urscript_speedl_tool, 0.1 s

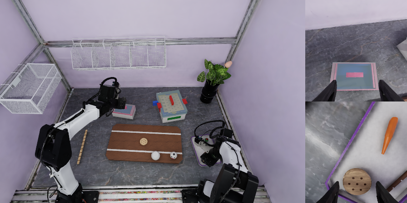R 288 859 307, -14 98 16, 75 1 66, 57. L -202 723 605, 19 67 72, 98 -6 -20, 64. Camera 881, -1 77 64, 100 1 0

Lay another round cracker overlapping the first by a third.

speedl(in_tool([0.000, 0.000, 0.000, 0.00, 0.00, 0.00]), a=5) # right
rq_move(93) # right
speedl(in_tool([-0.015, -0.007, -0.060, -0.35, -0.49, -0.41]), a=5) # left
rq_move(71) # left
